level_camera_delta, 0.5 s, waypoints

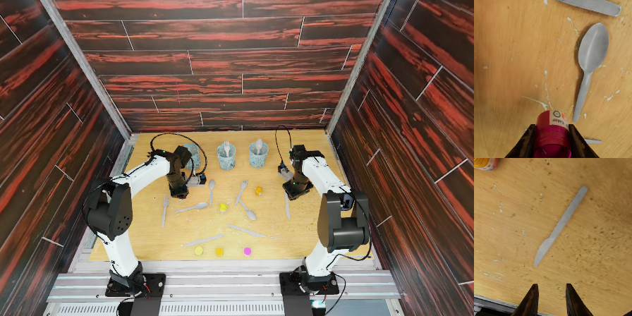R 223 783 415, 0 100 -1, 88 1 48, 28. L -246 813 446, 0 100 1, 28 1 -96, 32. Camera 881, -1 78 62, 100 1 0

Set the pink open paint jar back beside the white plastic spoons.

R500500500500500500501 L506529526498500501497
